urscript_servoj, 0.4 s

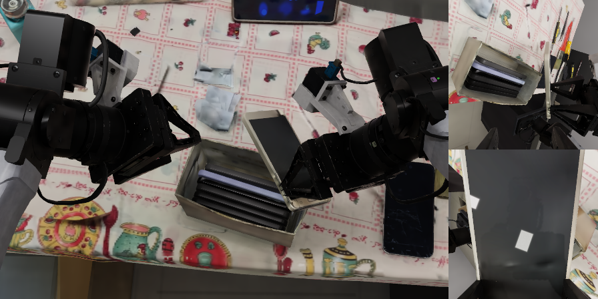R joints 14 85 65 -68 -39 -8, 223 -64 151, -12 62 -78, 34 -71 -61, 66. L joints -10 74 71 -68 35 -32, 244 90 221, 17 -61 -77, 22 -74 63, 49. Camera 2 -2 861, 35 5 -94, 2 -100 -5
servoj([0.2477, 1.4767, 1.1417, -1.1890, -0.6749, -0.1318]) # right
rq_move(77) # right
servoj([-0.1734, 1.2863, 1.2436, -1.1950, 0.6130, -0.5644]) # left
rq_move(123) # left

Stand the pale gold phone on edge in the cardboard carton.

servoj([0.3120, 1.4821, 1.1280, -1.0334, -0.8063, 0.0974]) # right
rq_move(186) # right
servoj([-0.2274, 1.2717, 1.2547, -1.1401, 0.5727, -0.6918]) # left
rq_move(143) # left
